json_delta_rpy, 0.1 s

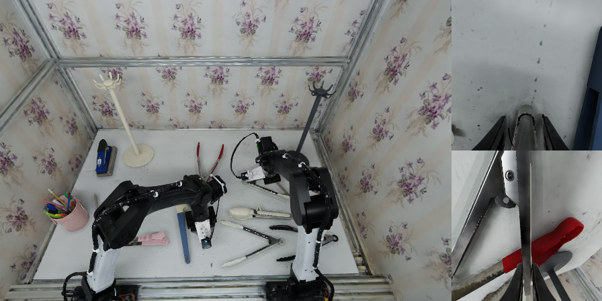R 440 -272 49, 38 -21 -90, 92 17 35, 8. L 214 9 19, -17 -2 -99, -25 97 2, 39. Camera -136 -58 891, 65 -2 -76, -2 -100 2

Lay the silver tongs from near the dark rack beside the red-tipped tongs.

{"right": {"position": {"x": 0.6, "y": 0.4, "z": 18.3}, "rotation": {"roll": 0.2, "pitch": -0.2, "yaw": -0.3}, "grip": 0.00}, "left": {"position": {"x": 2.5, "y": -0.5, "z": 18.8}, "rotation": {"roll": -0.2, "pitch": -0.2, "yaw": 0.0}}}
